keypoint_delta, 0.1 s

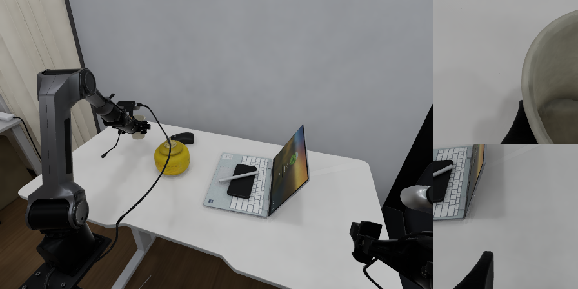R 269 326 209, 15 60 79, 96 10 -25, 100. L -336 525 853, -1 67 74, 100 2 -1, 60. Camera 620, 0 58 82, 100 0 0

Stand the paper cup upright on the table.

R500500500 L494517503492486513501490506
